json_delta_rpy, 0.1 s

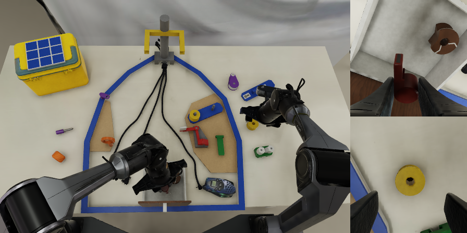R 360 -332 73, 14 -4 -99, -25 -97 0, 67. L 130 11 101, -22 -14 -97, 47 -88 2, 24. Camera 9 14 857, 42 -5 -90, -2 -100 5

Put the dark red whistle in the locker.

{"right": {"grip": 0.69}, "left": {"position": {"x": -4.1, "y": -10.2, "z": -4.2}, "rotation": {"roll": 0.4, "pitch": 0.4, "yaw": -3.1}, "grip": 0.14}}
